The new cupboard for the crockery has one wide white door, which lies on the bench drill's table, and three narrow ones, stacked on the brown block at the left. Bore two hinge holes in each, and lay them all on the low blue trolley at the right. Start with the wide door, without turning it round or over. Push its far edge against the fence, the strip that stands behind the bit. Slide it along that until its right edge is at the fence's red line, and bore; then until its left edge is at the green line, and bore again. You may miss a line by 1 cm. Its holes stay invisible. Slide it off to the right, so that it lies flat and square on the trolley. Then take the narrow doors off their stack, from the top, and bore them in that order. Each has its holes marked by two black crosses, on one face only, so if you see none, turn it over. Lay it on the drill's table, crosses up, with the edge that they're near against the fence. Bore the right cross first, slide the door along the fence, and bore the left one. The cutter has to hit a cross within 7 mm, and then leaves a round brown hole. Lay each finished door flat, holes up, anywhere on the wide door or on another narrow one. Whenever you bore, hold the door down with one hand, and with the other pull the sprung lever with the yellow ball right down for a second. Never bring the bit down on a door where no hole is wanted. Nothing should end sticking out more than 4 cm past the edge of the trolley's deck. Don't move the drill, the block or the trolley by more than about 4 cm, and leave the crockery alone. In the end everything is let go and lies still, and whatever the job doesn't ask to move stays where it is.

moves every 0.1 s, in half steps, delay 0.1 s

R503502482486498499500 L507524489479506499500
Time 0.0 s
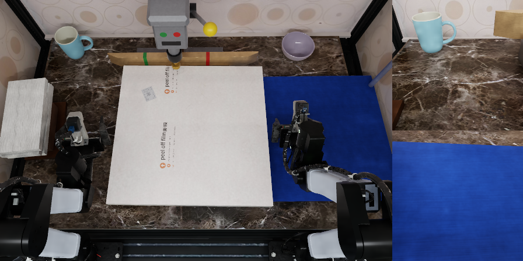C568 R574720346504552585600493500093 L419705340488517598599505512092

R505502465472496500500 L515546477456512500500
R507440474478492502500 L536488471460530499500
R510372497495488504500 L553428470473544496500
R490322500515472509500 L571408445478564495500
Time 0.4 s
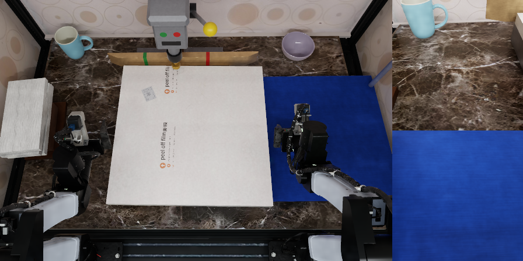C568 R576718342503560580600493502093 L422703338494527596600505505092

R472314484523458512500 L588426418472578494500
R439364428521438516500 L588454405468582498500
R418406389519424520500 L585458405468580498500
R413432367521422519500 L569460426476566499500
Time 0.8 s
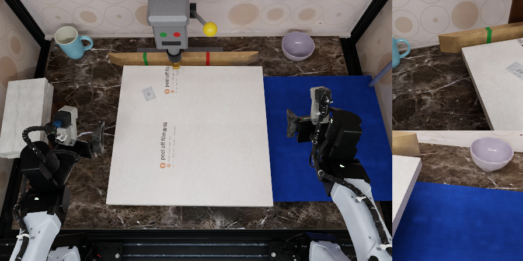C568 R574689339485546588598497518093 L430682329523528593597503475092

R418448363522424518500 L556456445486552499500
R435464391520438512500 L541478462492536499500
R450470417516452510500 L528492475494524499500
R461486449509468508500 L517498483497514500500
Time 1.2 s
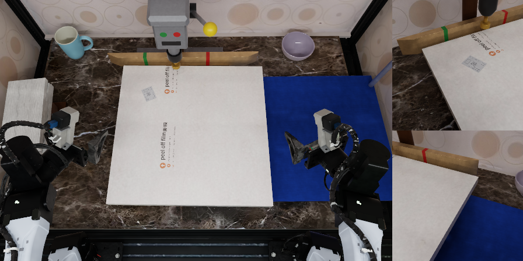C568 R566678321457531585589499545093 L436676323543534584589500454092

R473496470502478506500 L510492490500510500500
R481506482498486504500 L508488494503506500500
R488504489498492501500 L506484495504506502500
R492504493498494501500 L506484498504504502500
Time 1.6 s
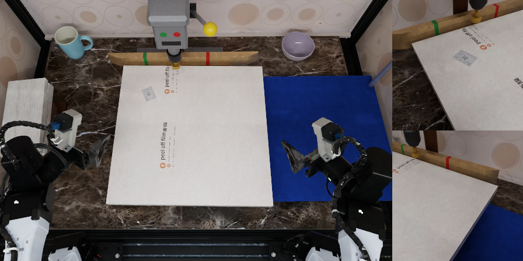C568 R563676317449527582584499553093 L437677321546536581587498452092

R495502494 L504486499504504502500
R496502495 L502492499
R497502497
hold
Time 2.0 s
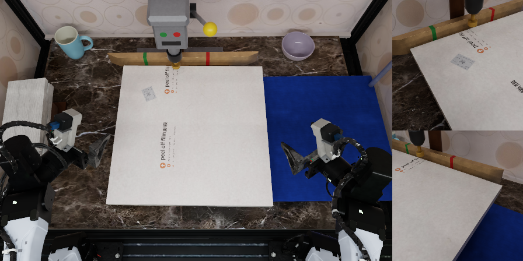C568 R562676316447527580583499555093 L438675321547535581586500450092

hold
hold
L482534484474464503500
L466568468445428506500
L520568435434426507500
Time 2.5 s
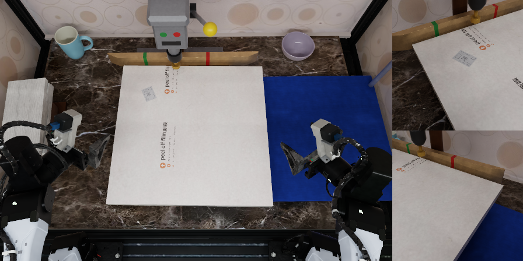C568 R562676316447527580583499556093 L438677320543539581589499454092

L563558413431434510500
L592554397430446515500
L588554395429444524500
L578556406431438530500
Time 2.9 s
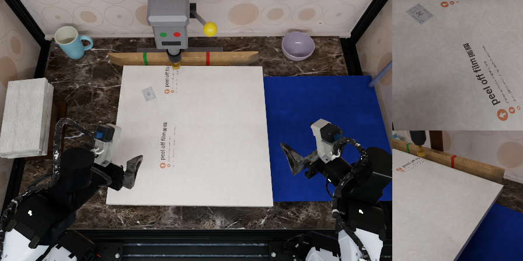C568 R562676316447527580583499556093 L461680304536565567592489462092

L578554411437436533500
L572544405447438530500
L571536396453442525500
L582528392460450514500
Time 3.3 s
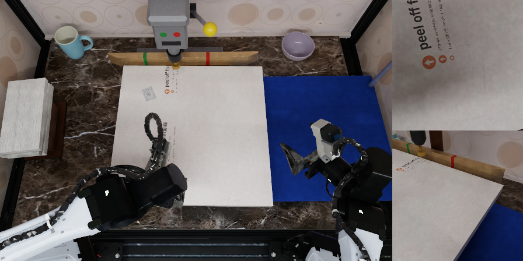C568 R562677316447527580583499556093 L484687288516589543598492480092

L600530391464458506500
L592566407470468504500
L578600424475476505500
L513634459485480517500
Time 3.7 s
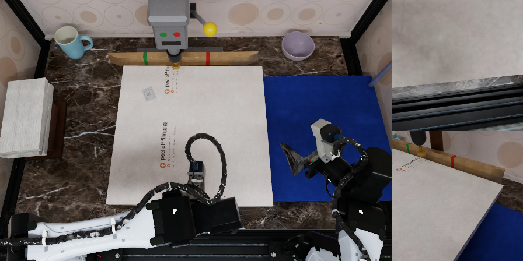C568 R562677316447527580583499556093 L505691272513595528599489493092

L470652486492484525500
L452620513497488525500
L464576535499492518500
L481536549502494509500
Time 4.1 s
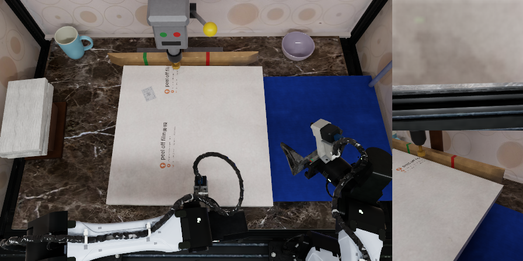C568 R562677316447527580583499556093 L505709269504597522600496500092

L479524548503498510500
L472526535501500514500
L470526527501500517500
L470526530504496517500
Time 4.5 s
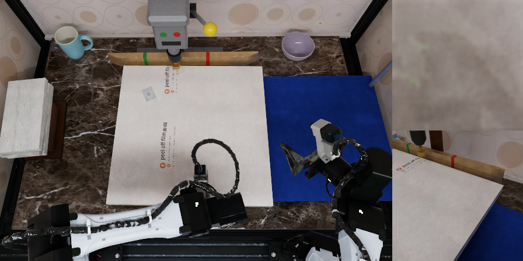C568 R562677316447527580583499556093 L506710275507597521600492501092

L471524537507494518500
L471524544507490518500
L469522551509488518500
L470522558511486517500
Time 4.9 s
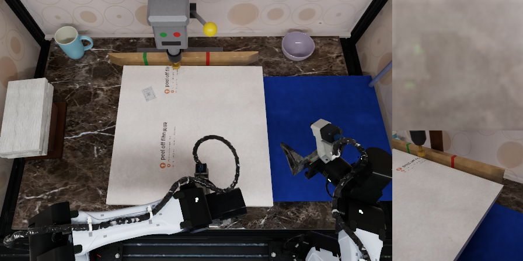C568 R562677316447527580583499556093 L506710275508598517600492500092

L468520565517486517500
L466520569518486519500
L464520573519486518500
L464520576521488519500
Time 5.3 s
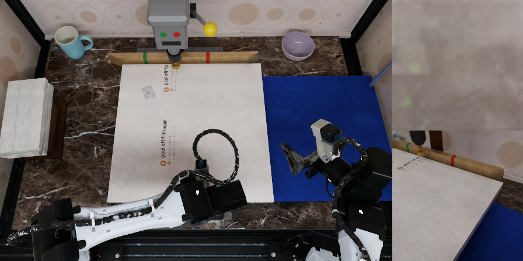C568 R562677316447527580583499555093 L507711277508599514600492502092

L464520576521490519500
L463520579522490521500
L462520587524490520500
R516498510498512501500 L463520594526490520500
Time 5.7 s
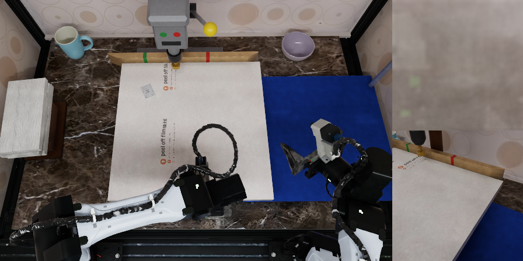C568 R562677316447527580583499555093 L507710278508599510600491503092

R532498520497526503500 L462520603529490520500
R536506538490544510467 L466520610534488519500
R533514550485558517467 L465520619536490519500
R502536563476564527483 L464520624540490521500
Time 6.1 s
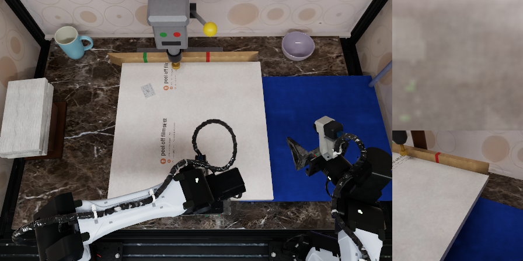C568 R565678319456530585589503545069 L507710278508600504600491503092

R481552575468570534500 L465520631542490520500
R461552588469566535500 L466520633546490522500
R457538596475564533500 L465522634549490519500
R471544582488554523500 L465522634552490520500
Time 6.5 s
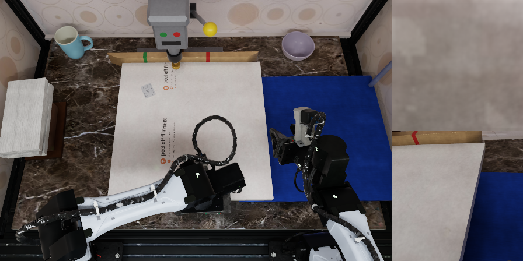C568 R555693327470547583595520523061 L507710278508600499600492503092

R480542568498542517500 L465522634552490520500
R495528545507530512500 L466522595552490520500
R500534526506518508500 L467522555552490520500
R501516514508512507500 L467516516554494518500
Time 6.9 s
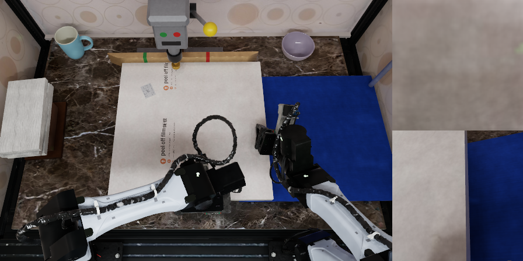C568 R551706333482557581597525503061 L507710278508600500600492503092

R499496514509508505500 L468510480548500518500
R496490511508504504500 L468484470535498515500
R498490510507504502500 L468458467521496514500
R496490508507502502500 L463462486514492511500
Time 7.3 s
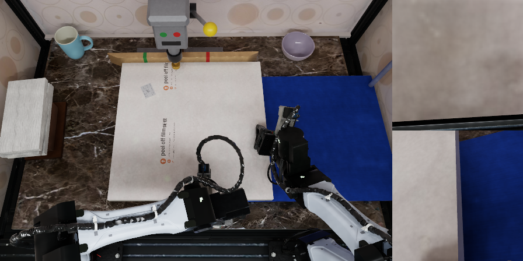C568 R552708334484555582596527501061 L507710274506598517600494498092

R496490508507502502500 L461476503511490514500
R498492507 L459494507510492515500
R497494505 L461502506508494517500
R498496504 L465502505509494514500
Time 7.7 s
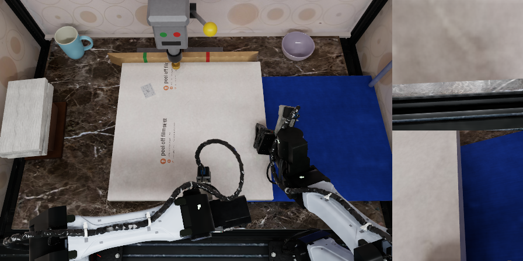C568 R552708335484553583596527500061 L507706272507598520600493500092

L467502506509494514500
L471502505507496512500
L477502503505498509500
L484504500502500506500
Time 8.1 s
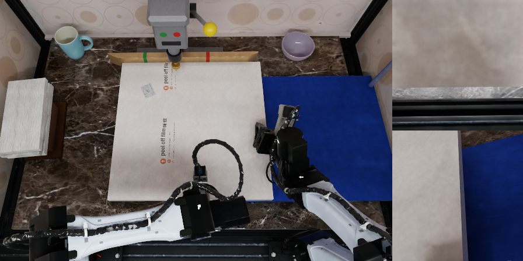C568 R551707335484553584596528501061 L504706273502597523600497502092

L490504498
L495504497
L499504498
hold
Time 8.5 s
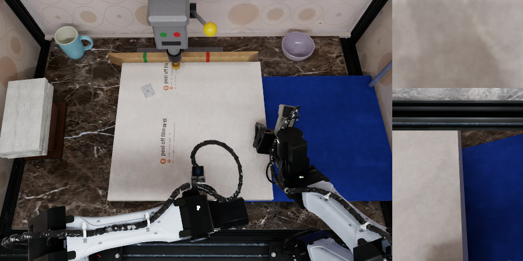C568 R551707335484553584596528501061 L503706273500597524600499502092

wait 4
R479502499 L488480502499504506500
R457502501 L478456505502506512500
R446500500 L486418530510512502500
R448492506 L501388556520516489500
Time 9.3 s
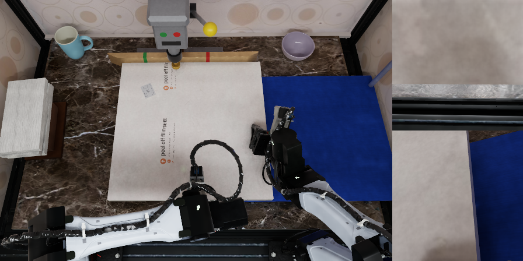C568 R547708335484553583596527502061 L501704273498597523600502501092

R464494506 L474404588530520489500
R467492506 L443432608535520492500
R460492504 L421460618539522497467
R452494501497494505500 L422476620540524498467
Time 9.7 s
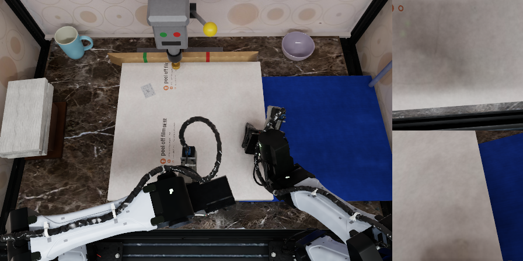C568 R545708335490552585597524497061 L495691285505594534600497495085

R443494500496490508500 L436474624543526496482
R436496498495488509500 L446468627545526495500
R427496495496484511500 L450458636551522490500
R421496495494482512500 L451452643554520487500
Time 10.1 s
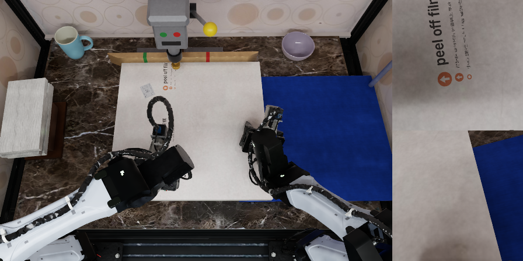C568 R544708336495552585597521492062 L478689302507587548599498488060

R421496495496482514500 L459454652559512483500
R422496493496482514500 L469458659559506481500
R422496493494482512500 L490472662558504476500
R420496493494482512500 L503478665558502476500
